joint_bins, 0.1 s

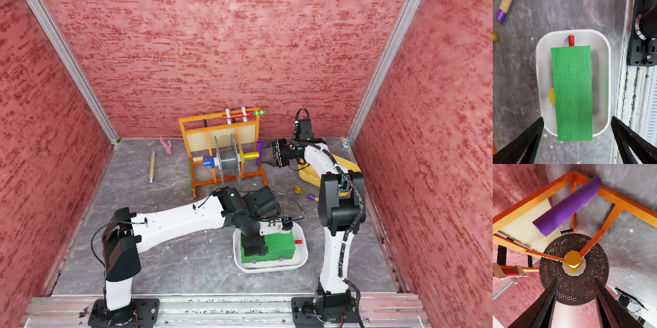R joints 4 120 98 -30 -49 82, 502 -137 162, 33 77 -54, -72 -16 -68, 49. L joints -65 112 99 -58 6 22, 176 -108 142, 4 -33 -94, -100 -4 -3, 92. Camera -131 -60 883, 63 -1 -77, -1 -100 0

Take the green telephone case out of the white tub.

128 128 128 128 128 128 138 130 129 127 124 127 128 254
